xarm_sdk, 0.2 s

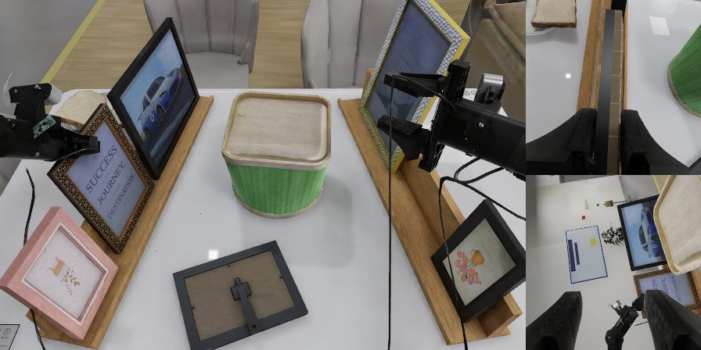R 447 -173 359, 68 72 -12, -19 2 -98, 50. L 506 326 221, 64 -27 -72, -20 -96 19, 15. Camera 3 6 706, 67 1 -75, 0 -100 -1
right.set_servo_cartesian([447.3, -172.7, 358.6, -96.9, 8.4, -44.4])
right.set_gripper_position(509)
left.set_servo_cartesian([506.2, 325.6, 220.7, 165.4, -41.9, -1.8])
left.set_gripper_position(148)

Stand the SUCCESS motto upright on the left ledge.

right.set_servo_cartesian([447.4, -172.8, 358.6, -96.9, 8.4, -44.5])
right.set_gripper_position(515)
left.set_servo_cartesian([506.9, 327.3, 222.0, 165.7, -42.4, -1.9])
left.set_gripper_position(512)
